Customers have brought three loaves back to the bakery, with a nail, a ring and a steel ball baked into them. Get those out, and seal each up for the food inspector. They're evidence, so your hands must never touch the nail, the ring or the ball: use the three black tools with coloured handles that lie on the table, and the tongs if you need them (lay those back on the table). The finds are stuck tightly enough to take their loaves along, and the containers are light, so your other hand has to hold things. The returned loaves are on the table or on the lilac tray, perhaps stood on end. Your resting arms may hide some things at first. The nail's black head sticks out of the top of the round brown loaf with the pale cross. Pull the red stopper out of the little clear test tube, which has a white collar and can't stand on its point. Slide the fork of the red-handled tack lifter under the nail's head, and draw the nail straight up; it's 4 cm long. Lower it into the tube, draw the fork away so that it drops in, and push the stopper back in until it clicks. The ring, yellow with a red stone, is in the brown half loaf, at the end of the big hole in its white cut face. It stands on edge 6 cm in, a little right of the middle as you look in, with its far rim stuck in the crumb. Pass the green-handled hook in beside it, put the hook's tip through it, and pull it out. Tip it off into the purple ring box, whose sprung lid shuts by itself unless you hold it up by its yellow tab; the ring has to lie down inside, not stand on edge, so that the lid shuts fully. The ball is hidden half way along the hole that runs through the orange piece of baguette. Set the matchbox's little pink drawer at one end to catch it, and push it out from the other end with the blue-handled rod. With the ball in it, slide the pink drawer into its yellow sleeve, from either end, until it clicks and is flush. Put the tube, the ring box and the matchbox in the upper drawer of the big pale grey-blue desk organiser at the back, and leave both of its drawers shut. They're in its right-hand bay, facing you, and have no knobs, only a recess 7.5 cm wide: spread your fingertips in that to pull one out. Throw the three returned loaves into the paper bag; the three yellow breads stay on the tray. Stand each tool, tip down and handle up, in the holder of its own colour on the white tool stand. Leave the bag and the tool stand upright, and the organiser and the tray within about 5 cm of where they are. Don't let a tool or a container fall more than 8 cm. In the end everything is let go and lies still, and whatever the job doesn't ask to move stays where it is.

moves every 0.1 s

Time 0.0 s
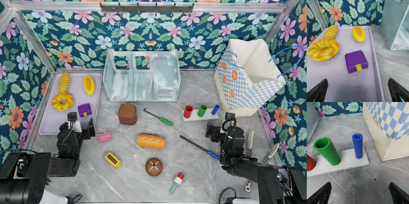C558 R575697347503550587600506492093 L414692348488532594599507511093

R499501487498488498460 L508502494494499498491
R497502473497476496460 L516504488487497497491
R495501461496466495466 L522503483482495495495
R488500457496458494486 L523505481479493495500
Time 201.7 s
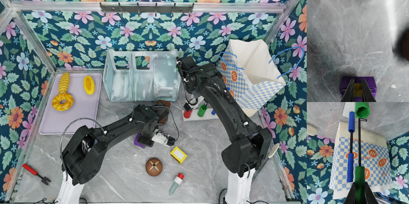C558 R560654365561569539446500584015 L494705326506600497468499405014

R498504501499501502490 L500500500501501500524
R497506501 L497487499501499500519
R497508502 L494474498501497500500
R497512502499500502490 L484469495504489499500
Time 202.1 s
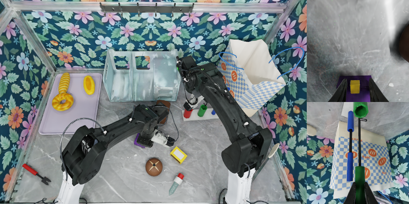C558 R560654365561569540447498585015 L492704325504600496469498405035

R497514503 L476464495507482496500
R497516501 L462470492511472495500
R498516501 L453481493514464494500
R498514500 L449492494516459494500
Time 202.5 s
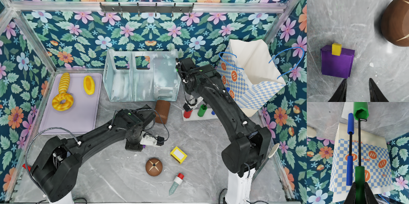C558 R560657365561569539447499585015 L479697318506600503494503400035

R498511500 L450495497518456493500
R498508499 L452494502519455492500
R499507498 L453493504520454492500
R500508496 L451494504521453492500
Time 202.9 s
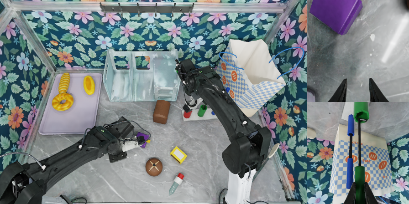C558 R560658365561569539447499585015 L461697312505598518535515408035

R501509495 L450495502521453492500
R500509495 L447495500520453493500
R500508497 L446494501520453493500
R498509499 L445494500520452494500
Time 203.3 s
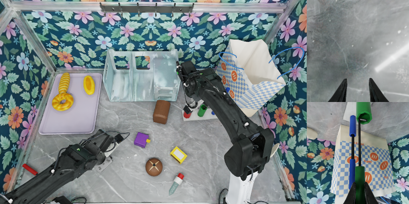C558 R560658364561569539447499585015 L443697307499594534572524435035

R497512501 L443495498520453494500
R497514501 L441495496519453495500
R497515501497500501490 L439495495518453495500
R497514501497500501490 L438496493517453496500
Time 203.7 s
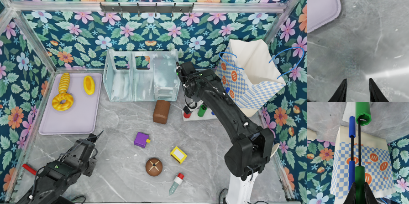C558 R560659364561569540447498585015 L425697303486588545595525479035

R497513500497500501490 L437498490516454497500
R498513500497500501490 L437499487515455498500
R498513501497500501490 L437498486515456498500
R498513500497500501490 L438498486515457498500
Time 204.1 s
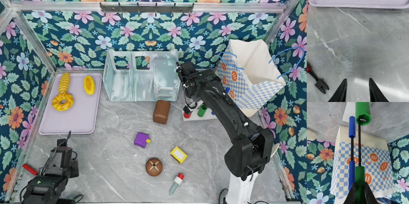C558 R560659364561569540447498585015 L408697298471583547595520523035

R498513500497500501490 L439497486515458498500
R498512500497500501490 L441496488516460498500
R498510501 L443494492517462497500
R498508501 L443493496519463498500
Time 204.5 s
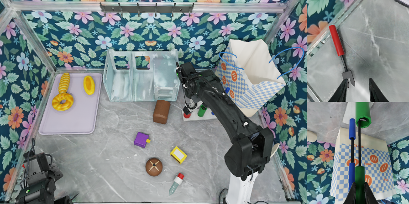C558 R560661364560570539447498585015 L387698288451581533568512572035

R499508501 L441492498520464499500
R500506501 L459492505516477501500
R500504500 L475490511513489504500
L488487517511499506500
